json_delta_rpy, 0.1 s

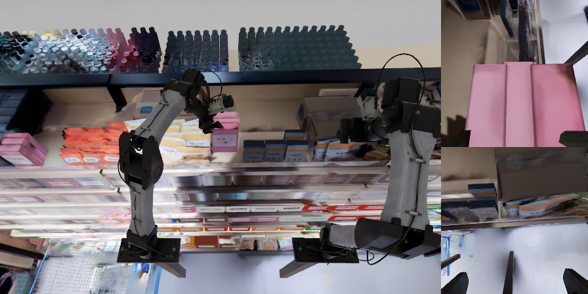R 267 -350 323, 46 -1 -89, -4 -100 -1, 92. L 401 43 209, 1 -69 -73, -100 -1 -1, 71. Camera -163 34 941, 53 2 -84, 0 -100 -2

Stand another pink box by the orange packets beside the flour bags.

{"left": {"position": {"x": -0.5, "y": 0.2, "z": -12.1}, "grip": 0.71}}
